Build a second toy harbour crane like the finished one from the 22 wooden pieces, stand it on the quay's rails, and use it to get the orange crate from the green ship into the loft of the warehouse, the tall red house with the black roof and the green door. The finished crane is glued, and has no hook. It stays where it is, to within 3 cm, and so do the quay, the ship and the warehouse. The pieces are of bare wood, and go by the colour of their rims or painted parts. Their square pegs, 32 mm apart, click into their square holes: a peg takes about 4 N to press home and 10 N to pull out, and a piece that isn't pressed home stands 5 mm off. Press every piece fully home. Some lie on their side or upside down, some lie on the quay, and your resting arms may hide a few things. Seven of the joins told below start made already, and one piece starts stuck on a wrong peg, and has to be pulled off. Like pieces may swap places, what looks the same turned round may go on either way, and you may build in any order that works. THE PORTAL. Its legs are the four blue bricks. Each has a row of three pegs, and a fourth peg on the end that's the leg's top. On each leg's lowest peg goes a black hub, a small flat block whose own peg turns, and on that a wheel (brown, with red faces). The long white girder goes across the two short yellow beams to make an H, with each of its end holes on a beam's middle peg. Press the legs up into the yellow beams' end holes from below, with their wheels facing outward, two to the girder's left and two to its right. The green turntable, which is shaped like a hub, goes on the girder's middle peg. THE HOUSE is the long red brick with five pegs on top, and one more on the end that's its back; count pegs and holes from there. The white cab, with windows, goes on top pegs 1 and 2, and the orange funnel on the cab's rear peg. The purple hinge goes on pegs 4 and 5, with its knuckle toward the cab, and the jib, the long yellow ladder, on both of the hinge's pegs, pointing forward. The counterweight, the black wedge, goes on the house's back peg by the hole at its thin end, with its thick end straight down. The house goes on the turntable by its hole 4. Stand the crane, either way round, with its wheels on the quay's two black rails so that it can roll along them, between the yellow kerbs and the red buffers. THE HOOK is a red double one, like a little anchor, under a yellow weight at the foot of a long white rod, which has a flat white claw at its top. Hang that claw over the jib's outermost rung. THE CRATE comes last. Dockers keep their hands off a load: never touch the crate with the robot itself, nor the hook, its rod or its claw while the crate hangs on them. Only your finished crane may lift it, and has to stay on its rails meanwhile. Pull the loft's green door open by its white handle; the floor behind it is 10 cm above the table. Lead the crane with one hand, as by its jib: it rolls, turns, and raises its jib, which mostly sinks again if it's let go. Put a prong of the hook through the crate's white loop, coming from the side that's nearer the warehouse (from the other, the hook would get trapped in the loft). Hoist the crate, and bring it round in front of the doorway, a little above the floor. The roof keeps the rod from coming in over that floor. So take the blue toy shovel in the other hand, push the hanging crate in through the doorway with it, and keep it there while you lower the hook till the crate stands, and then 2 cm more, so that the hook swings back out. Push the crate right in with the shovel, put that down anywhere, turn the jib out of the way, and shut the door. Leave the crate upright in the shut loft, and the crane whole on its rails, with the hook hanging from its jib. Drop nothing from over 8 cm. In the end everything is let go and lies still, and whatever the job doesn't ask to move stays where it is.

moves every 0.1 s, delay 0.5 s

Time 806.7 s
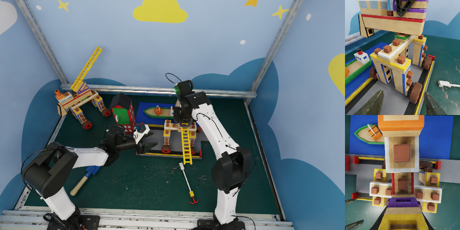C551 R519677380492592539600507504031 L487695366589524539540498408057

R513541475484500493490
R513540477481500495490
R511538479477500494490
R510537482476500493490
R506525488482501491490
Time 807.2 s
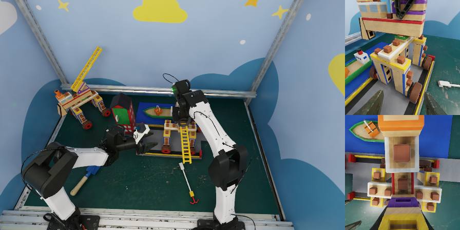C551 R518678380494592539600504504031 L487695366589524539540498408057

R503514493491501491490
R503506496496501494490
R502498500500501496490
R504497498505501498490
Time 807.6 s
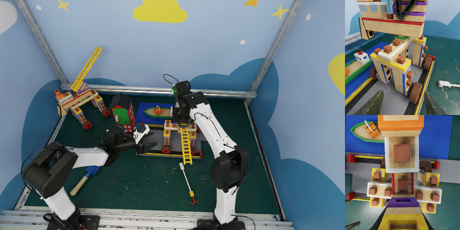C551 R518678380494592538600504505031 L487695366589524539540498408057

R504495496509501501490
R504496497506501500490
R503495500501501500490
R503495500
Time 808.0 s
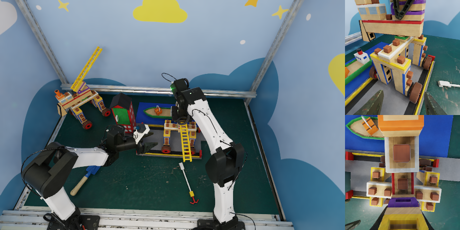C551 R518678380496594534600502505031 L487695366589524539540498408057

R503495499
R503495499
R503495499
R503495499
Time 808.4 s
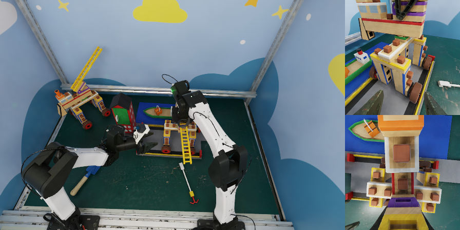C551 R518678380495592538600503506031 L487695366589524539540498408057

R503495499
R503495499
R503495499
R502495499
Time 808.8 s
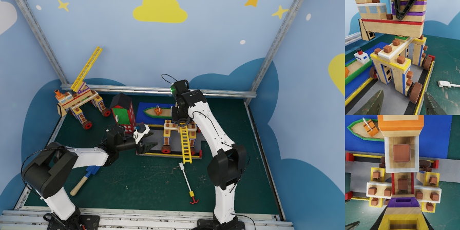C551 R518678380496593537600502506031 L487695366589524539540498408057

R502496499
R502496499
R502496499
R502496499
R501498499501502499490
R499501499501503499490
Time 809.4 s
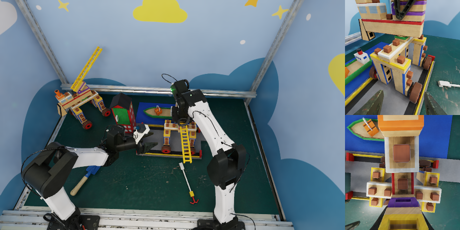C551 R518678380496593537600502505031 L487695366589524539540498408057

R500501499501505499490
R500501499501506499490
R500500499501510498490
R499500500501513498490
R500500500501517498490
R501500500501520498490
R501501500501522498490
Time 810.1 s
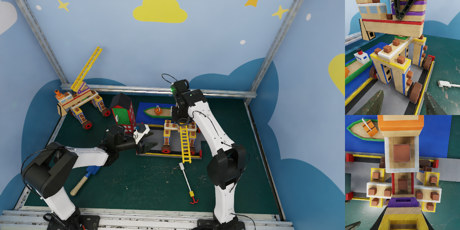C551 R518678380496593537600503504031 L487695366589524539540498408057

R501501500501523498490
R501501499501522498490
R501501499501520498490
R501501499502516498490
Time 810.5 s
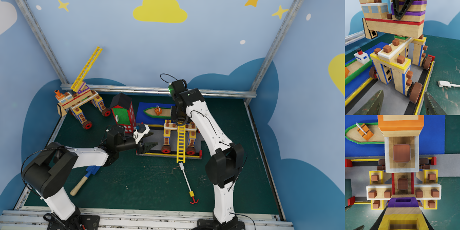C551 R518678380501593537600502492031 L487695366589524539540498408057

R501501499502513498490
R501501499502508498490
R501501499501505498490
R501501500501503498528
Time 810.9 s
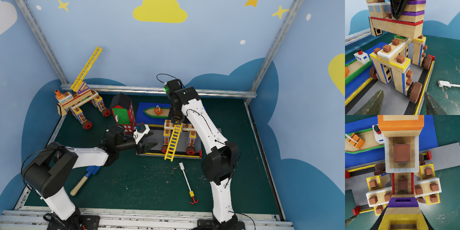C551 R518678380508593536597501475031 L487695366589524539540498408057

R501501500501503497528
R501501499501502497524
R502506494498501496500
R503510491496501495500
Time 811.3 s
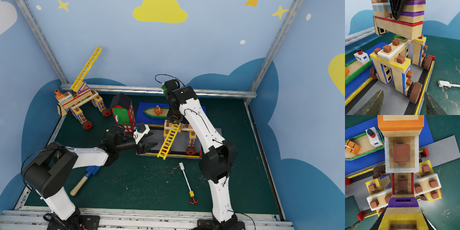C551 R518678380512593535593502463031 L487695366589524539540498408057

R503511490495501495500
R503511490495500495500
R503511489494500496500
R501504486498500494500 L489495495501498501507
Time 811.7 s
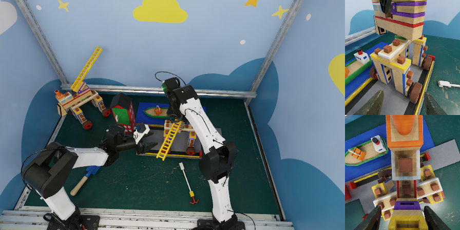C551 R517675383511591539592505461058 L487695366589524539540498408057

R500497483502500493500 L478490490503497501507
R499490480506500491500 L475480486509494505500
R500483476509501491500 L475469489515491508500
R503475477512501492500 L483463494520489511500
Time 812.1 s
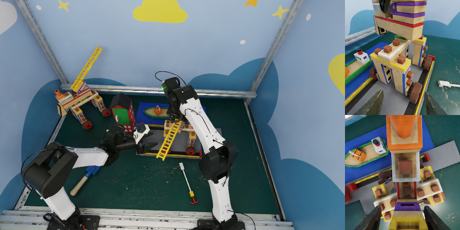C551 R517675383512591540592505461058 L487695366589524539540498408057

R505473478513502492500 L486467496520487514500
R506474480513503491500 L490473495518486517500
R505477481513503490500 L491474495517485518500
R510481476507499492500 L492468496514484516500
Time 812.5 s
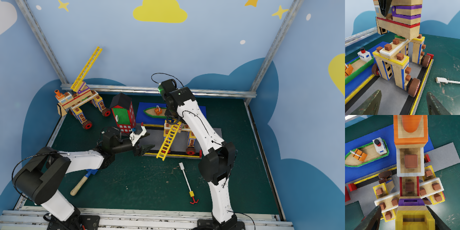C551 R515675382515589544592503462058 L483691363588524542542502409064

R517483471501496493500 L492459497512483513500
R522483469497494495500 L492458497509482510500
R529489463493490495500 L493463494501482504500
R535500457488486495500 L495471492493483500500
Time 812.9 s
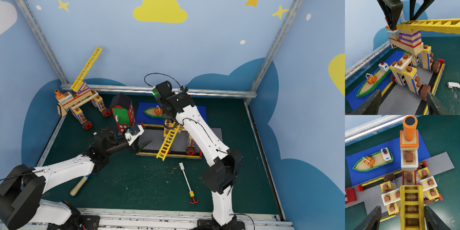C551 R513665378518580557593505463058 L480678361581521555550526417064

R535509456485485495500 L495478492489484498500
R532514456485483497500 L497482493487485495500
R528520454485482497500 L498486492486485494500
R528524453484481498500 L500487492485486493500
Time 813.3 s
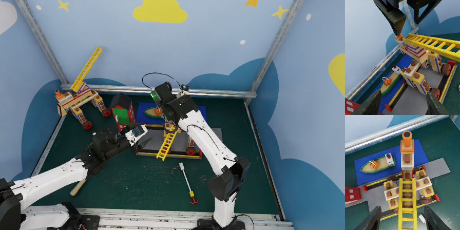C551 R514657373517575564594507467058 L481665357572520566555541427064

R524525454485482499500 L504488493484486493500
R522528455486482500500 L507491495484485493500
R520533453486483500500 L509497495483485494500
R511528465488486499500 L503504497487488497500
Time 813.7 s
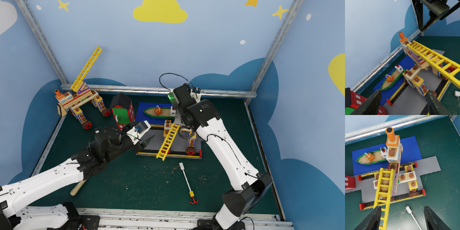C551 R524654364511578561596507475058 L483658355565524572563536431064

R508529466489488499500 L504503498488487498500
R507535465488488499500 L507500498488485498500
R513544458485489499500 L515495496488484497500
R509532466488491499500 L508498497491487497500
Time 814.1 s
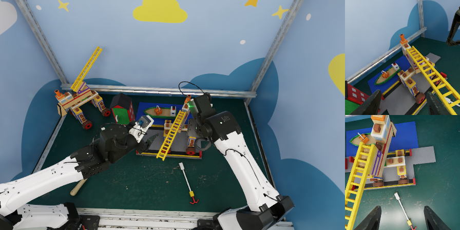C551 R535659351502585553599506488058 L487651351560530574572521434064

R506532467488491499500 L505503497492484498500
R505538465486491498500 L507507498492482499500
R509548458483491497500 L517504496492481499500
R507537466486493498500 L510505498494484500500
